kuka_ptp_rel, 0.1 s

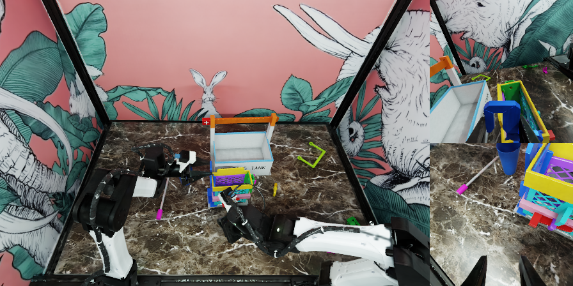R joints 67 76 43 -14 16 29, 179 5 135, 51 50 -70, 58 -80 -15, 36. L joints -13 105 45 57 74 15, 333 61 196, 4 -100 -1, -98 -4 -20, 34. Camera -136 48 887, 64 -1 -76, 0 -100 1

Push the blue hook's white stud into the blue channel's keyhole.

R: GRIP(35.7)
L: PTP_REL {A1 0.04, A2 0.26, A3 0.39, A4 -0.41, A5 0.07, A6 -0.81}
L: GRIP(20.6)
